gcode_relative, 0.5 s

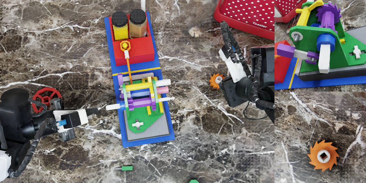R 319 -240 78, 48 21 -85, 42 -91 1, 34. L 236 116 106, 36 -88 -30, -89 -22 -39, 0. Camera 1 -2 853, 36 1 -93, 0 -100 -1

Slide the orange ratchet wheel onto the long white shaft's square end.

T1 G91 G1 X-0.5 Y2.8 Z0.9 A0.2 B-0.1 C-0.1 S34.5
